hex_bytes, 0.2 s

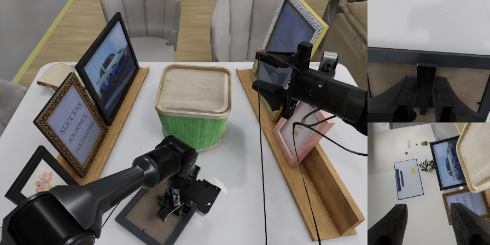R 155 352 453, -72 13 68, -1 98 -20, 48. L -15 655 306, 1 100 -1, -55 0 -83, 17. Camera 706, -1 75 67, 100 1 0

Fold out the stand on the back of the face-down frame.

8008008008008008006C27E07C47E28358DE69BFFF
